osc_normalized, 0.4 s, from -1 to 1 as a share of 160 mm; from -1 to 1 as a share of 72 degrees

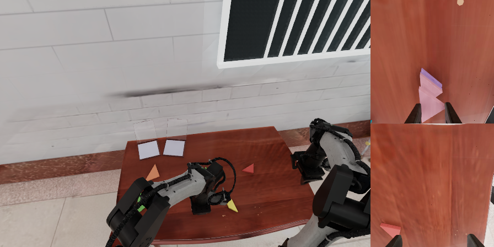R 289 -365 134, -1 1 -100, -100 -4 1, 66. L 201 36 47, 1 -1 -100, -100 -9 -1, 25. Camera -93 75 824, 70 1 -71, -1 -100 -2

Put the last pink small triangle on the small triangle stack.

[0.000, 0.000, 0.000, 0.000, 0.000, 0.000, -0.42, 0.003, -0.001, -0.043, 0.000, 0.000, 0.000, 0.57]
